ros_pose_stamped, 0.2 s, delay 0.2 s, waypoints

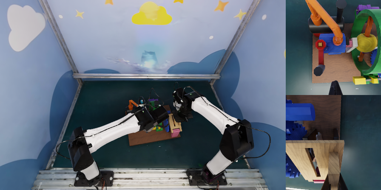R 288 -178 128, 7 1 -100, 17 -98 0, 10. L 247 48 200, 56 9 -82, 16 -99 0, 0. Camera -132 60 879, 64 -2 -77, -1 -100 2
right_pose: {position: {x: 0.2877, y: -0.1775, z: 0.1283}, orientation: {x: -0.995, y: -0.087, z: -0.037, w: 0.003}}
right_gripper: {position: 0.0098}
left_pose: {position: {x: 0.2468, y: 0.0484, z: 0.2002}, orientation: {x: -0.951, y: -0.077, z: -0.297, w: 0.026}}
left_gripper: {position: 0.0000}

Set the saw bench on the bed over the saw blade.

right_pose: {position: {x: 0.2830, y: -0.1783, z: 0.1275}, orientation: {x: -0.996, y: -0.087, z: -0.001, w: 0.002}}
right_gripper: {position: 0.0000}
left_pose: {position: {x: 0.2466, y: 0.0479, z: 0.2005}, orientation: {x: -0.951, y: -0.080, z: -0.297, w: 0.025}}
